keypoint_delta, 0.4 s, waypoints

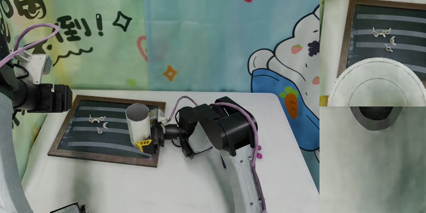R -76 660 449, -100 4 4, 4 -1 100, 94. L -280 406 372, -1 80 60, 100 0 1, 78. Camera 726, -1 76 65, 100 1 0

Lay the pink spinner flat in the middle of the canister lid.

R508503500500500496501504505 L548534505509501486532503508
